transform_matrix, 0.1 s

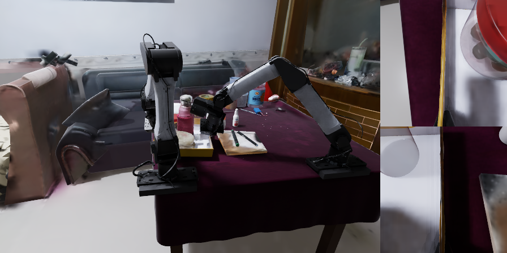R 284 107 27, 61 0 -80, -13 -99 -9, 2. L 322 335 36, 59 -11 -80, -12 -99 5, 2. Camera -588 315 458, 91 -12 -40, -13 -99 0
right matrix: 0.785 -0.127 0.606 0.284 -0.156 -0.988 -0.005 0.107 0.599 -0.091 -0.795 0.027; gripper: 0.002
left matrix: 0.801 -0.117 0.587 0.322 -0.065 -0.992 -0.109 0.335 0.595 0.049 -0.802 0.036; gripper: 0.002

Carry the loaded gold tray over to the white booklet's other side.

right matrix: 0.758 -0.101 0.645 0.287 -0.209 -0.973 0.094 0.132 0.618 -0.206 -0.759 0.084; gripper: 0.000
left matrix: 0.749 -0.185 0.636 0.331 -0.055 -0.974 -0.218 0.313 0.660 0.128 -0.740 0.085; gripper: 0.000
